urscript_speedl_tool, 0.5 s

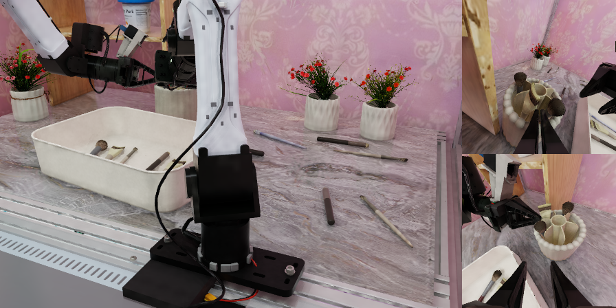R -135 229 970, -37 49 79, 93 17 33, 36. L -182 246 1074, 99 16 1, 6 -30 -95, 4. Camera 378, 0 39 92, 100 0 0

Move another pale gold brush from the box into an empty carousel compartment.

speedl(in_tool([-0.104, -0.001, -0.085, -0.38, -0.43, 0.43]), a=5) # right
rq_move(139) # right
speedl(in_tool([0.000, 0.000, 0.000, 0.00, 0.00, 0.01]), a=5) # left
rq_move(242) # left
